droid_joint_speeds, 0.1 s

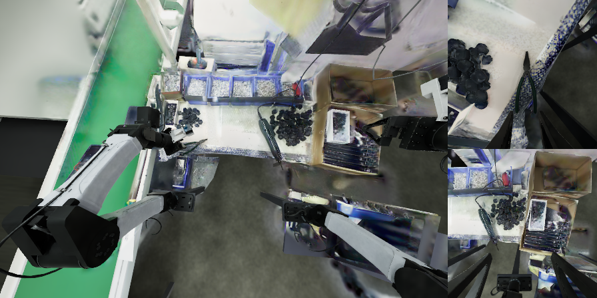R joints -12 77 98 -83 -6 -11, 280 -352 321, 49 1 -87, 1 -100 0, 95. L joints 5 83 50 -48 19 64, 266 281 79, 18 -30 -94, -87 -50 0, 40. Camera 122 55 642, 23 5 -97, 8 -100 -3

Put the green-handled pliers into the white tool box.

[0.00, 0.00, 0.00, 0.00, 0.00, 0.00, 0.00, 0.00, 0.00, -0.01, 0.00, 0.00, 0.00, 0.58]
